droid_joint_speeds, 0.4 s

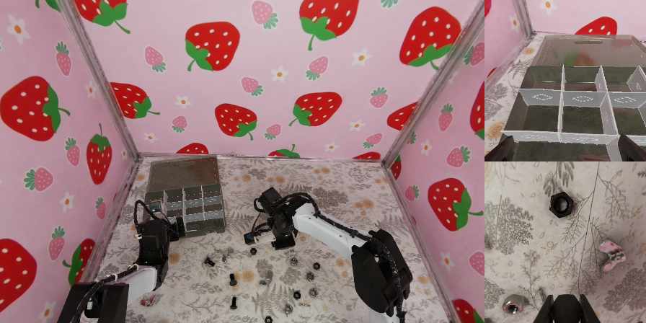R joints 39 117 91 -56 0 -66, 328 -49 59, 10 7 -99, 96 24 11, 25. L joints -1 84 23 35 -13 -4, 376 339 100, 88 22 -42, 23 -97 -2, 95. Camera -55 53 890, 67 2 -75, 3 -100 0

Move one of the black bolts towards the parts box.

[0.03, 0.31, 0.11, -0.01, -0.01, 0.00, 1.00, 0.00, 0.00, 0.00, 0.00, 0.00, 0.00, 0.00]
